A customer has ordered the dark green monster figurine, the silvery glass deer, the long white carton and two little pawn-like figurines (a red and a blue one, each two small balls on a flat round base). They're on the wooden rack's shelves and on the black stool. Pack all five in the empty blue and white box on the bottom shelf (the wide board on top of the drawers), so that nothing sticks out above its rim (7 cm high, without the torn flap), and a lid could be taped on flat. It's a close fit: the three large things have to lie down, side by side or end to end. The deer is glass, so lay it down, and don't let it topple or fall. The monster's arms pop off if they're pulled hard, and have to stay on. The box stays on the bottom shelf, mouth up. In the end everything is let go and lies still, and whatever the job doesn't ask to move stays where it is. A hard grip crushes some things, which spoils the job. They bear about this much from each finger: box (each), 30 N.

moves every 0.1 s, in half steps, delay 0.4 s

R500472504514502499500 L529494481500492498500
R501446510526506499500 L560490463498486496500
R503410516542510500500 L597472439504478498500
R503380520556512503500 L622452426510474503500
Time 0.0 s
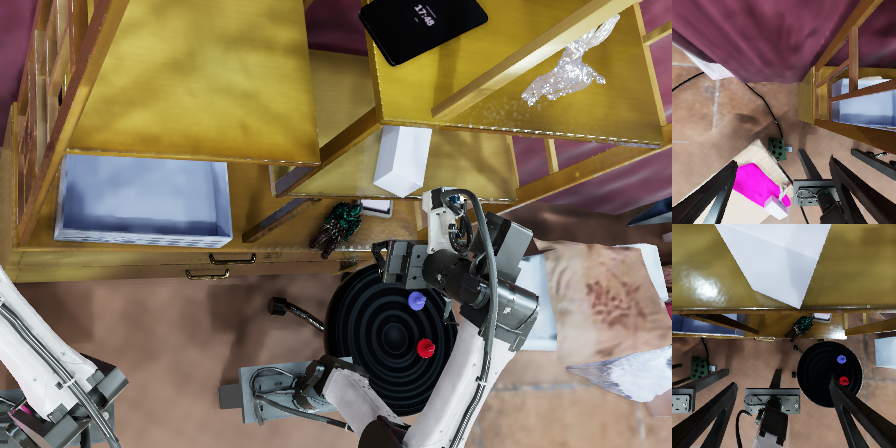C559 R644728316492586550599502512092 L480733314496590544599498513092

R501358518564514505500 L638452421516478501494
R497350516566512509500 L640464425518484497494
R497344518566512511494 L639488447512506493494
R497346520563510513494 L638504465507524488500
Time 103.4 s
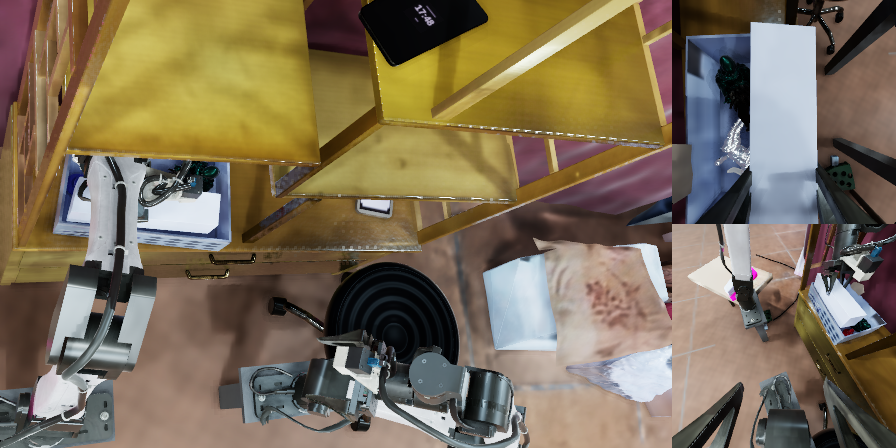C559 R616746271424563519525500597080 L555782335546589500503498400051

L502498492
L500496496
L500496498
L500494500
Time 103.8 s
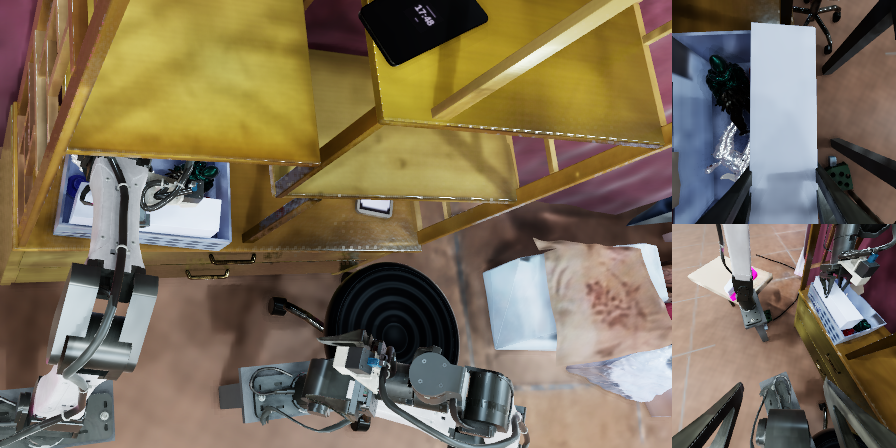C559 R616746271424563519525500597080 L556784333546589498502497400051

L500494500
L500494500
L500494500
L500496500
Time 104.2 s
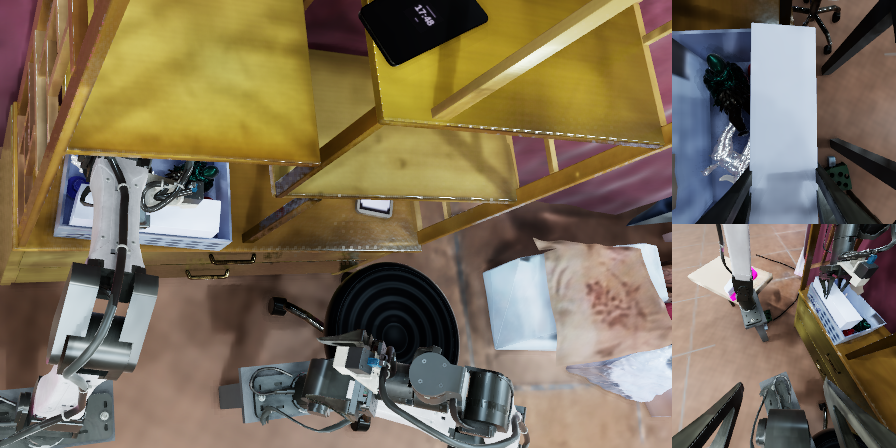C559 R616746271424563519525500597080 L556784333546589498503496400051

hold
hold
hold
hold
L500502506498502500500
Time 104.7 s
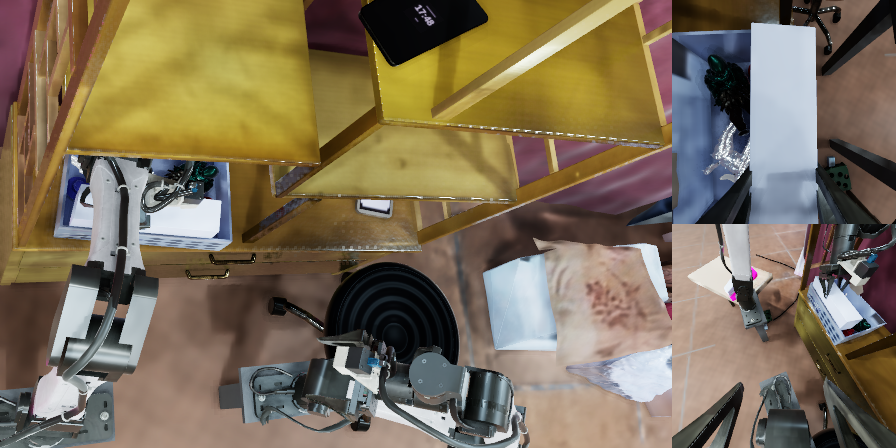C559 R616746271424563519525500597080 L556783333546589499503497400051

L499504510
L501508516494500500500
L501510518494500500500
L499516520492500500500
L499522520492502500500
L499524520492502500500
L497526520490502499500
L495526520492502500500
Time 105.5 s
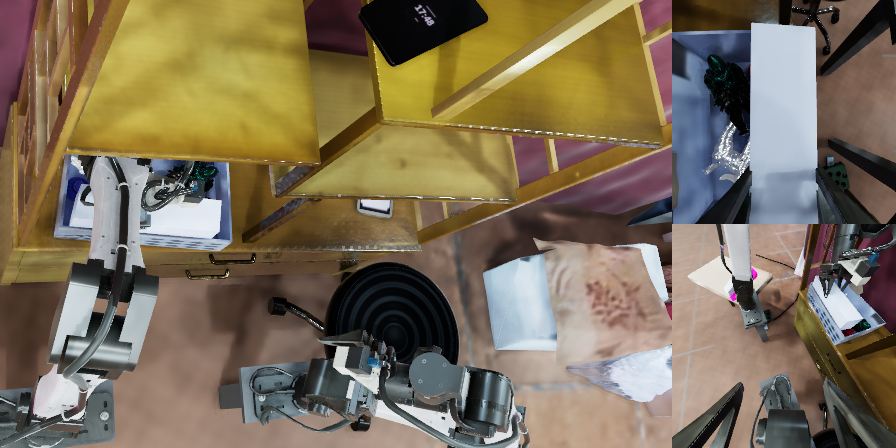C559 R616746271424563519525500597080 L556784333546589497503495400051

L495528518492502500500
L491534518492502500500
L489538517490502499500
L489542517490502501500
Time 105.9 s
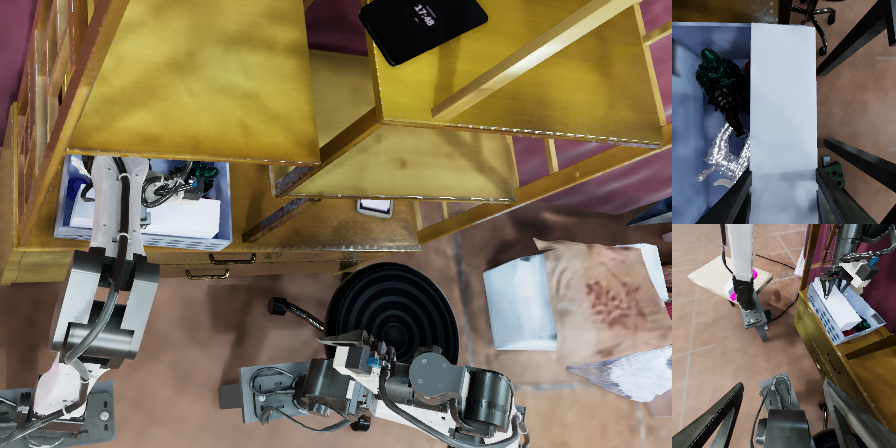C559 R616746271424563519525500597080 L557785333546588492503490401051

L500500500500500500500
L500500500
hold
L498504504
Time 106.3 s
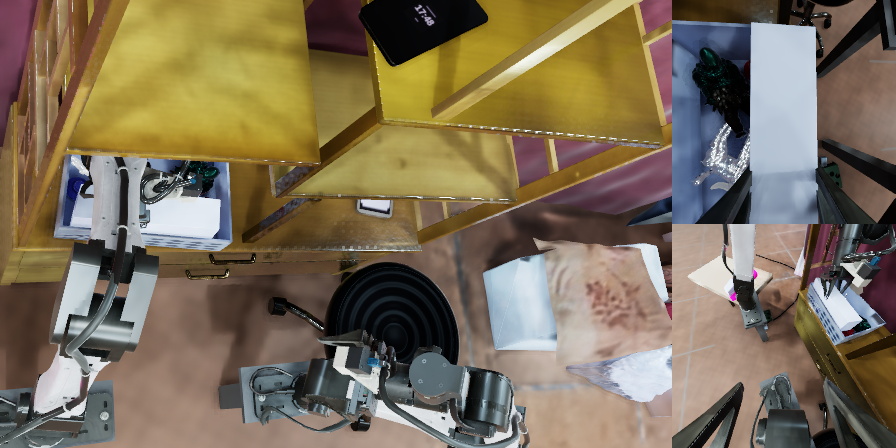C559 R616746271424563519525500597080 L556785334548587490503487401051

L496504504
L496504504
L496500506490500501500
L495496510482500503500
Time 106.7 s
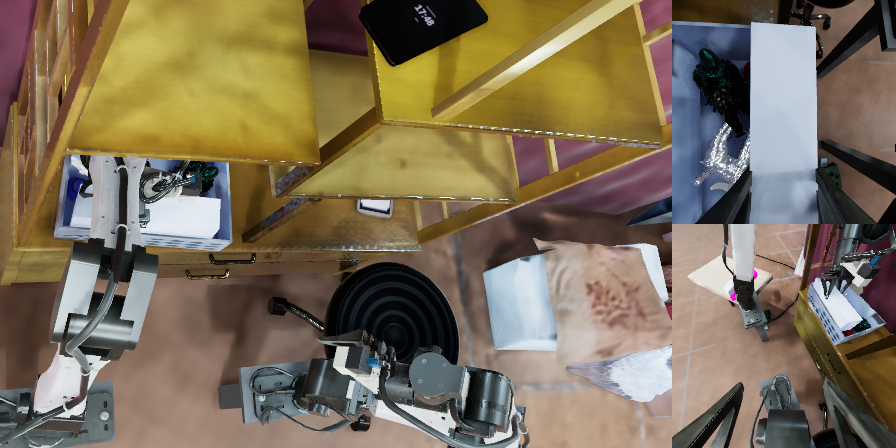C559 R616746271424563519525500597080 L556785334548587490503487401051

L497496516474502503500
L499506524472502501500
L499514524474502501500
L499514524476502499500
L499516522480502499500
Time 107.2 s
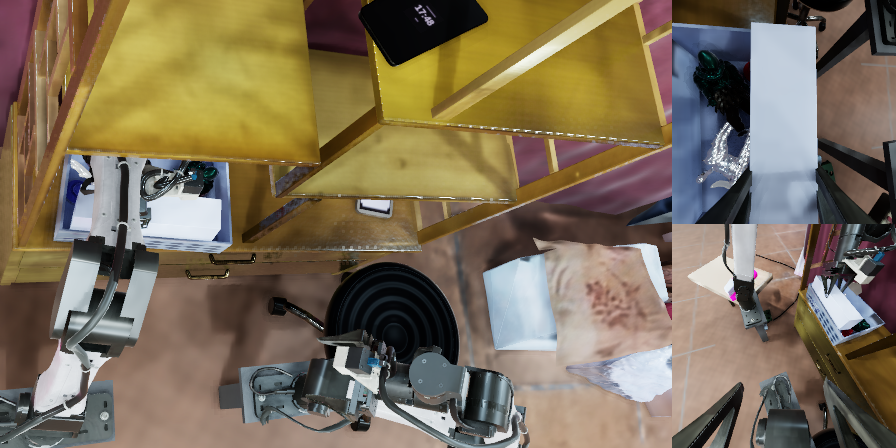C559 R616746271424563519525500597080 L556782333548586483503479402051

L499518522484502497500
L499524520490502497500
L497526518494502498500
L497524512500502498500
